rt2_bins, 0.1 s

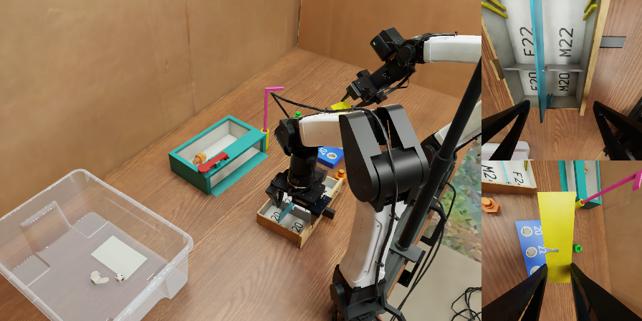R 281 -272 165, 57 26 -78, 82 -18 54, 33. L 225 97 73, 0 1 -100, -100 -6 0, 91. Camera -44 666 779, 46 -60 -66, -79 -61 0

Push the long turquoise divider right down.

0 128 128 128 128 128 128 180 128 128 128 128 128 128 1
